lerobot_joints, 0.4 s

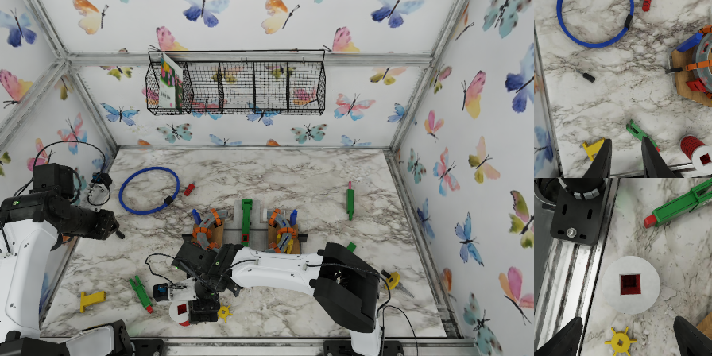R joints 70 109 79 -36 -16 -28, 104 127 98, -12 47 -88, 98 21 -2, 87. L joints 14 68 72 -72 10 21, 249 336 234, 41 -7 -91, -17 -99 0, 29. Camera -122 -60 883, 63 0 -78, 0 -100 0
{"right_j1.pos": 70.3, "right_j2.pos": 109.0, "right_j3.pos": 79.2, "right_j4.pos": -36.3, "right_j5.pos": -15.7, "right_j6.pos": -28.3, "right_grip.pos": 92, "left_j1.pos": 13.6, "left_j2.pos": 68.2, "left_j3.pos": 72.4, "left_j4.pos": -71.9, "left_j5.pos": 10.5, "left_j6.pos": 21.3, "left_grip.pos": 30}

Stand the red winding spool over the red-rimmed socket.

{"right_j1.pos": 71.4, "right_j2.pos": 109.9, "right_j3.pos": 79.8, "right_j4.pos": -34.0, "right_j5.pos": -13.8, "right_j6.pos": -26.2, "right_grip.pos": 93, "left_j1.pos": 13.6, "left_j2.pos": 68.2, "left_j3.pos": 72.4, "left_j4.pos": -71.9, "left_j5.pos": 10.5, "left_j6.pos": 21.3, "left_grip.pos": 31}
